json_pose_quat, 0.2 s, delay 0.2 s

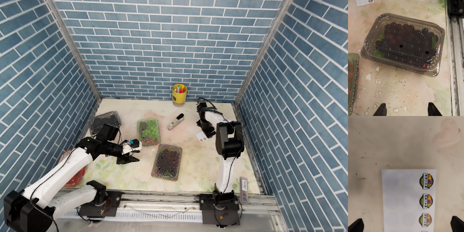R 415 -285 49, 15 -25 -96, -88 -48 -1, 92. L 168 123 175, 9 -73 -68, -99 -14 2, 44. Camera -135 -52 866, 64 -1 -77, 2 -100 3
{"right": {"position": [0.415, -0.285, 0.049], "rotation": [0.071, 0.850, -0.507, 0.129], "gripper": 0.092}, "left": {"position": [0.168, 0.123, 0.175], "rotation": [0.269, 0.693, -0.599, 0.298], "gripper": 0.044}}

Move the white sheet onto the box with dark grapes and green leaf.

{"right": {"position": [0.416, -0.282, 0.023], "rotation": [0.064, 0.847, -0.514, 0.118]}, "left": {"gripper": 0.043}}
